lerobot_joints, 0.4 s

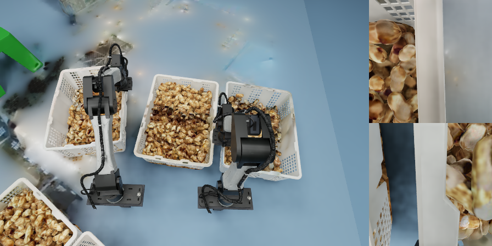R joints 1 96 35 -21 7 7, 255 -227 163, 15 -12 -98, -12 -99 10, 12. L joints 6 145 108 -29 -5 2, 560 284 149, 39 13 -91, 10 -99 -9, 12. Camera -162 -36 1075, 49 -1 -87, 3 -100 2
{"right_j1.pos": 0.6, "right_j2.pos": 95.5, "right_j3.pos": 35.4, "right_j4.pos": -21.4, "right_j5.pos": 6.8, "right_j6.pos": 6.6, "right_grip.pos": 12, "left_j1.pos": 6.0, "left_j2.pos": 145.4, "left_j3.pos": 107.8, "left_j4.pos": -29.0, "left_j5.pos": -4.9, "left_j6.pos": 2.3, "left_grip.pos": 13}

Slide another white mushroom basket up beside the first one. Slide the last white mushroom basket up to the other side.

{"right_j1.pos": 5.2, "right_j2.pos": 96.8, "right_j3.pos": 35.7, "right_j4.pos": -14.5, "right_j5.pos": 10.3, "right_j6.pos": 11.9, "right_grip.pos": 0, "left_j1.pos": -0.7, "left_j2.pos": 136.1, "left_j3.pos": 97.8, "left_j4.pos": -20.7, "left_j5.pos": -0.2, "left_j6.pos": 6.4, "left_grip.pos": 0}
